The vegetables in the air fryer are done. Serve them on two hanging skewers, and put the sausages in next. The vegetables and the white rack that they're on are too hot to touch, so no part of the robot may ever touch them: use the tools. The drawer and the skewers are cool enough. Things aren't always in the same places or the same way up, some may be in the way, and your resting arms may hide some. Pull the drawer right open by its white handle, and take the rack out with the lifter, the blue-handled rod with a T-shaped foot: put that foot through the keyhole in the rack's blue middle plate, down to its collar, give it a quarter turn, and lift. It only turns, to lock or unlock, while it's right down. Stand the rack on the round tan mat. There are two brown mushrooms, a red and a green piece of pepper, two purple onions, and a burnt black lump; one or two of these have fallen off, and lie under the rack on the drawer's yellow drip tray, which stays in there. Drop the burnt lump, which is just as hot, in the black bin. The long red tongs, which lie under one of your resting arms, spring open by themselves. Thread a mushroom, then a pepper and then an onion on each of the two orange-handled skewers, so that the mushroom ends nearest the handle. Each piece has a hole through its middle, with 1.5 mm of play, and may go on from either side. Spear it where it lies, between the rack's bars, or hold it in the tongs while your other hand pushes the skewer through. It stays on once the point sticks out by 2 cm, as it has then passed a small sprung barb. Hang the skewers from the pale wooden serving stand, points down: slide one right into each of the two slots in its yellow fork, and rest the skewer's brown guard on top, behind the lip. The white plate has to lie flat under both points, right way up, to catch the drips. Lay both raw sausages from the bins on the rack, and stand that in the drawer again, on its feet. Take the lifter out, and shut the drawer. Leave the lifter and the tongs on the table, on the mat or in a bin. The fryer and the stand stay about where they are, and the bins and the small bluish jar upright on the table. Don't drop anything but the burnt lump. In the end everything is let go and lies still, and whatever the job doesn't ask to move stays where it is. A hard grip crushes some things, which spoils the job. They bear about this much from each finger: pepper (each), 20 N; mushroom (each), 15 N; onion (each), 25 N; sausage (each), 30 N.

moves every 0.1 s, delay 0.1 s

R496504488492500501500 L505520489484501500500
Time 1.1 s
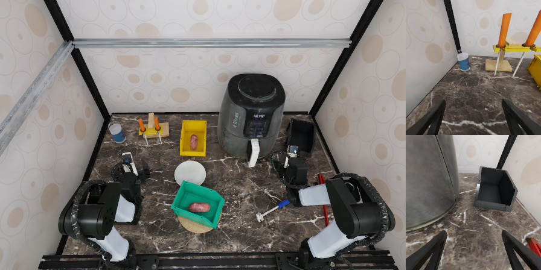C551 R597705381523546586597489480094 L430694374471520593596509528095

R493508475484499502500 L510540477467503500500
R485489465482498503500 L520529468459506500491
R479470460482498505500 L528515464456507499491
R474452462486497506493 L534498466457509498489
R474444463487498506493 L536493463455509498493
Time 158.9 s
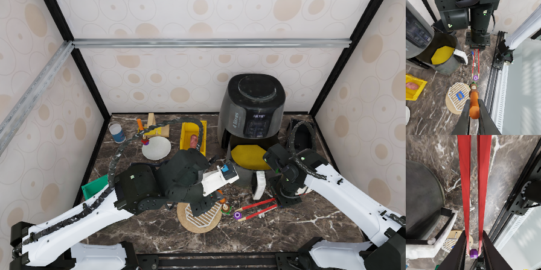C551 R569685326502600501526501403025 L517645314567571521529501404015

L503499497501502496490
L503490498502501494490
L503489498502501494490
L501490497501501495490
L501491498501501496490
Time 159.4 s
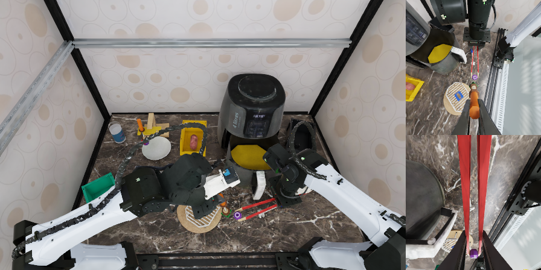C551 R569685326502600501526501403025 L518646314568571521529500404015

L500492498501501497490
L501495498
L501497499
hold
hold
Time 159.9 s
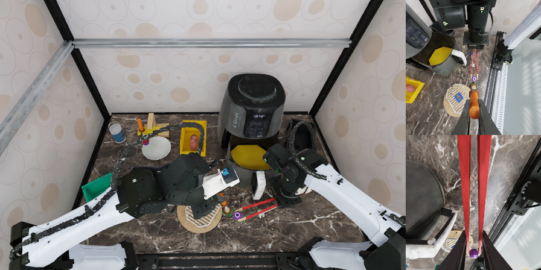C551 R569685326502600501526501403025 L518645313570569521528500404015

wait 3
L506500502500500499490
L512500504501500498490
L517503505
L520507505
L517510505
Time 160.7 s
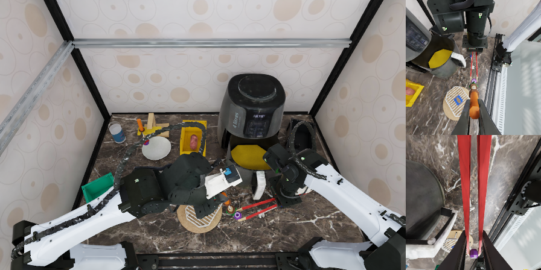C551 R569685326502600501526501403025 L522645313571567520527501404015

L513511505
L508512504
L506514504
L504517504499499503490
L503518503499499503490
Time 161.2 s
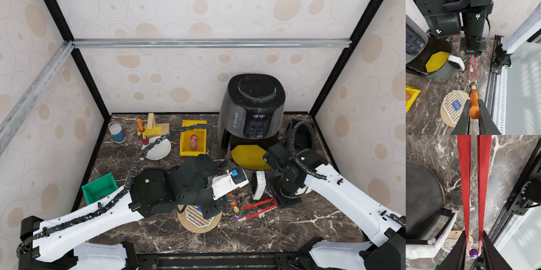C551 R569685326502600501526501403025 L525647314572566520526500403015

L502516504499499503490
L501514503499499503490
L501509503
L501508503
L501509503
L501509503
L501508503
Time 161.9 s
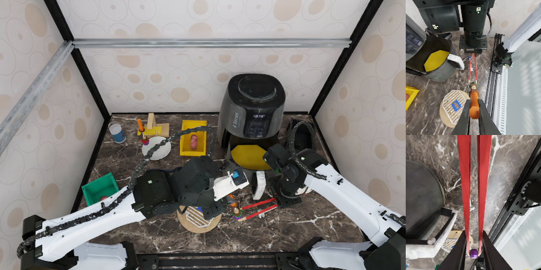C551 R569685326502600501526501403025 L525649314572567519526500403015

L500506502
L499503502
hold
hold
hold
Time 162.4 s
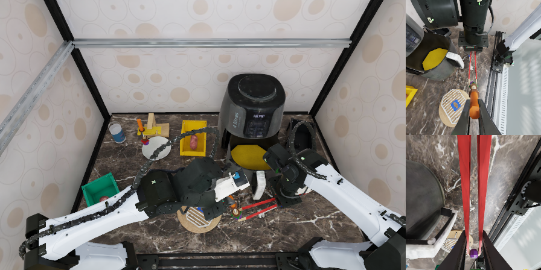C551 R569685326502600501526501403025 L525651314571568519526500403015

hold
hold
L500499501
L500499501
L500500502
L500500502501499500490
L500500502
L499501503
L499501502
L499501502
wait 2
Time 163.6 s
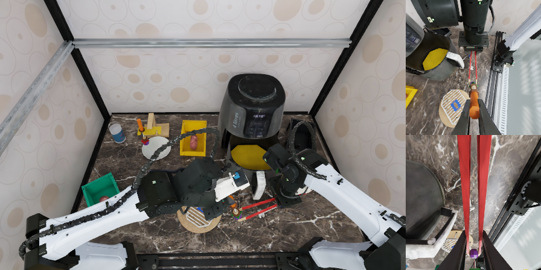C551 R569685326502600501526501403025 L525651314570568519527500404015

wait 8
L500499501500499500490
L500499502
L501501502
L502502502
L503504501
L503506501
L503507501
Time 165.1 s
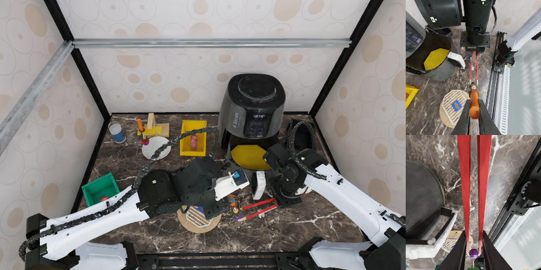C551 R569685326502600501526501404025 L526652315570568520527500404015

L503507501
L504507501500500499490
L504508501
L505509500
R499500498 L505508500
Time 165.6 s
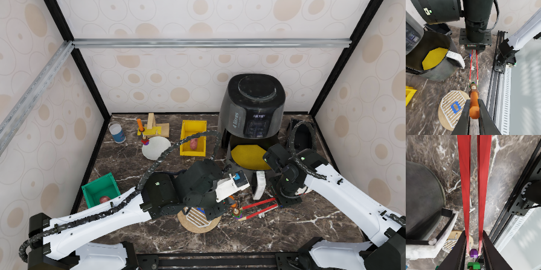C551 R569685326502600502526501403025 L526655315571568520527500404015

R499500498 L505509501
R499500498 L506510501
L507512501
L507513501
L507513501
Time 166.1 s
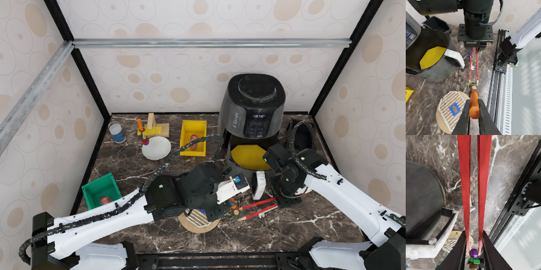C551 R569685326502600502526501403025 L527659316571568520527500404015

L508513501
L507515501
L506517501500500501490
L505512500
L504507500
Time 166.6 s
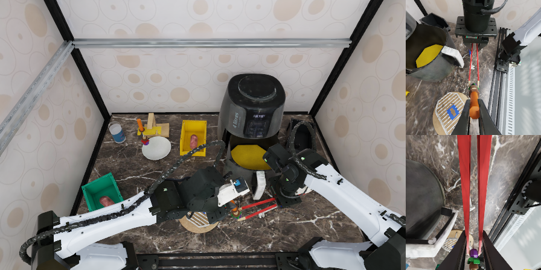C551 R569685326501600501526501403025 L528664316571568520527500404015

L503504500
L503504500
L503504500
L503504500
L502503500
L502502500
hold
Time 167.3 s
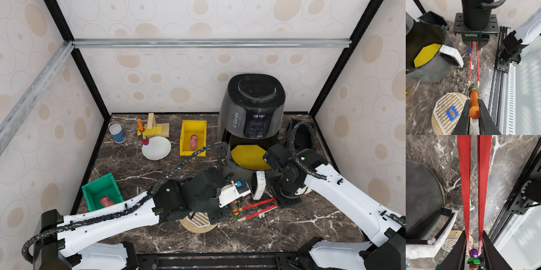C551 R569685326501600501526501403025 L529666316570569519527500404015

hold
hold
hold
hold
R500500500500500500514
R500500501500500500507
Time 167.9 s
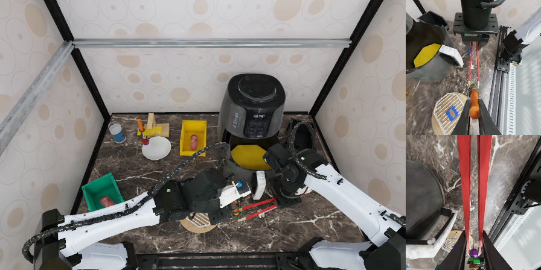C551 R569685326501600501526500403028 L529666316570569520527500404015

R500500501
L499500498
L499500498
L499500498
L499500498
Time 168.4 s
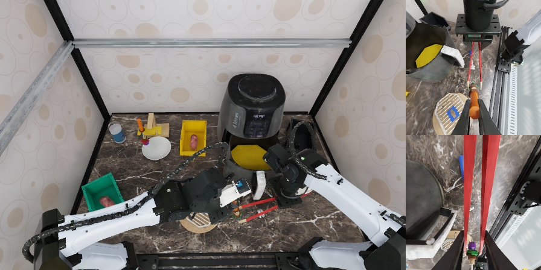C551 R569685325502600500527500404033 L529666316570568521528501404015

R500500501 L499500498
R500500500500498500500 L499500498
R508498502
R516496503500496500500
R523494505
R525491504500498500500
R521489504500498500492 L498502498
R517487504501497500492 L496504498498500502490
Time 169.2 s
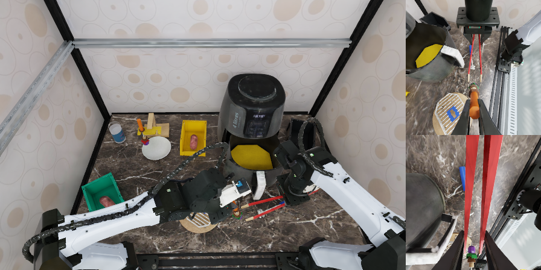C551 R577684327502600499526499404030 L529666316570568521528501404015

R514487505501494501483 L492495497498500503490
R514488505501492501484 L489485496498500503490
R518493507501485502487 L485477503498496501490
R521497509501478503491 L482469510499492499490
R531506512500468504491 L469476528498483499490
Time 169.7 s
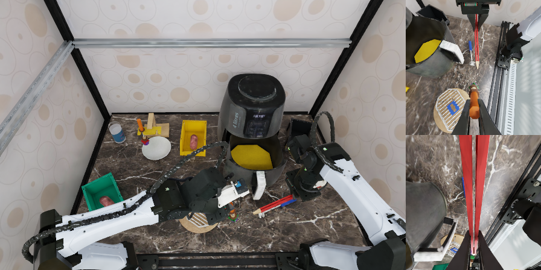C551 R585681329501600499535499406012 L526664316567572521530500405015

R538514515499459504495 L457485542497476500490
R546523516496453504495 L447494553495470501490
R550530516494449504495 L442499558495467502490
R553532515493449505490 L439501559495466503490
R554531515494449505490 L439502559495466504490
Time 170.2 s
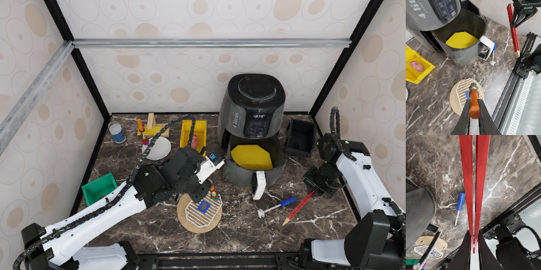C551 R605689333497600490572495431011 L506662338554574540563495423015

R555530515495450505490 L439502559495466504490
R557527517496450504490 L441501560495465504490
R558526521497454503490 L440502561495465504490
R558526522498458502490 L439502560495464504490
R546534519499469501490 L437502559495464504490
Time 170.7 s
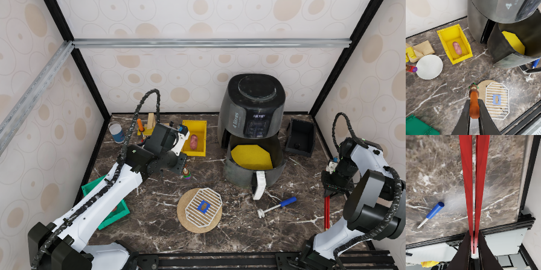C551 R626701337496598479597498476012 L482665363527580554592495461015

R535540516501479499490 L437502558495464504490
R519540510501489499490 L441502555495466504490
R508539505501496499490 L445502553495469504490
R502533499499499501490 L459502545497478503490
R500527496498500501490 L470502538498485503490
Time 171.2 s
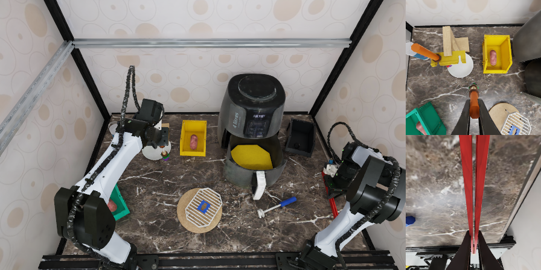C551 R634715340499598478600499492011 L461667387502583555600498501015

R500518497 L482502529499492502490
R499511495498501501490 L489501527499495502490
R500507496 L492500517499497502490
R500506496 L493500509499497502490
R499506496498501501540 L493499502499498502490
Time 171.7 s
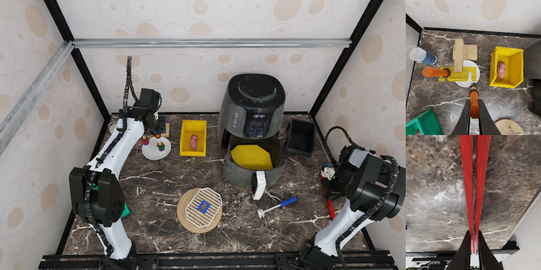C551 R634718340499598478600499493012 L458669396498584554600498506015

R500506496498501501540 L493498501
R499505496498501501537 L493498501
R499503496499500501512 L493498501
R499502498499500500506 L494498501
L496499501
